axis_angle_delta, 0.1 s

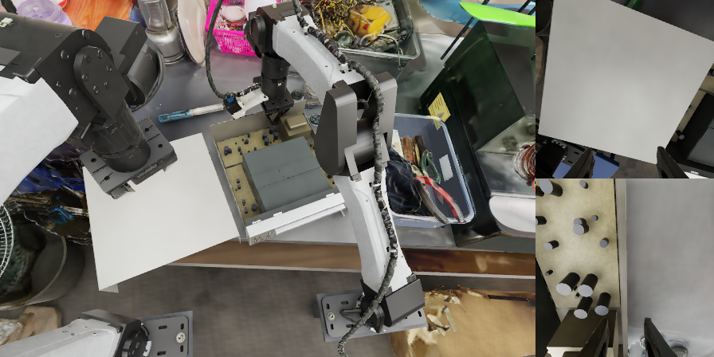R 465 -80 57, -1 -1 -100, 97 24 -1, 33. L 244 163 192, 11 8 -99, 58 -82 -1, 57. Camera 32 13 585, 43 -11 -89, -12 -99 6

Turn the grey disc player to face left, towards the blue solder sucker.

right gripper: 0.0
left position: 0.0 0.0 0.0; rotation: 0.95 -0.31 0.03 0.1; gripper: 5.7
